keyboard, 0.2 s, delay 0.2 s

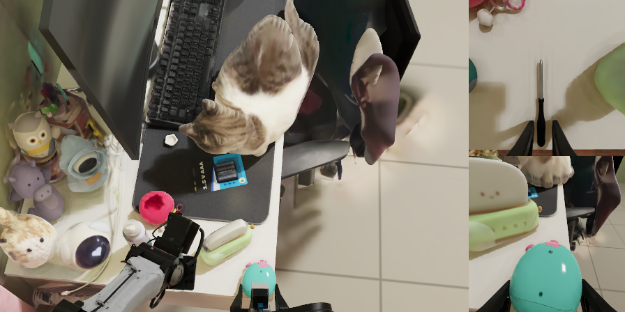R 50 1205 277, 1 32 95, 100 -1 -1, 69. L -124 1204 313, 3 98 21, 100 -1 -10, 21. Camera 1219, 0 90 44, 100 0 0

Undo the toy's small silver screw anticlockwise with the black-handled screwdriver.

R> x4 L> r1 x10
